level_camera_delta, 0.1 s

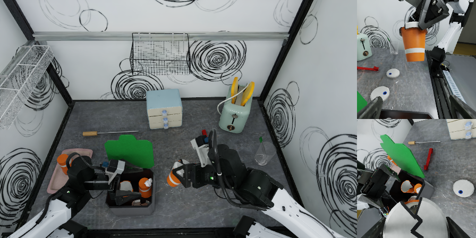R 27 622 297, -71 56 42, 70 55 46, 74. L -132 680 282, 100 8 4, 5 -10 -99, 89. Camera 895, 1 77 63, 100 -1 0

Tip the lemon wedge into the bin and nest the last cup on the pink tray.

R507454503489517523486 L525463511511491480501
